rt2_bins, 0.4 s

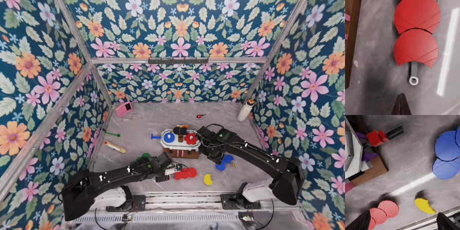R 197 -140 140, 14 -2 -99, -53 -85 -6, 80. L 141 92 56, 22 -33 -92, -97 -13 -19, 0. Camera -119 62 883, 64 -1 -77, -1 -100 0

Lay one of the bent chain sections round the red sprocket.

0 117 121 124 127 130 108 38 128 128 128 128 128 128 255
